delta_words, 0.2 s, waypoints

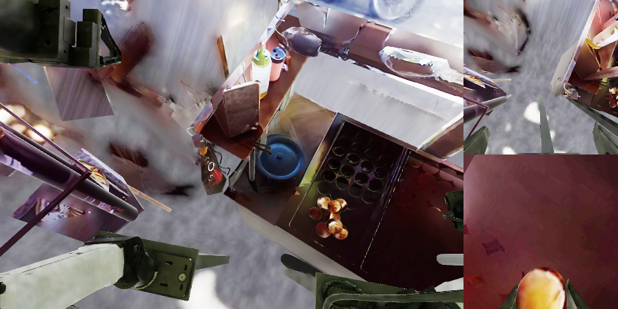R 567 777 111, 36 93 0, 2 -1 -100, 39. L -227 247 256, 10 89 43, 99 -3 -17, 92. Camera 829, -9 92 38, 100 9 0

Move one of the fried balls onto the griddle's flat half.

R right 6 down 10 away 1 tipaway 0 close 1 L right 0
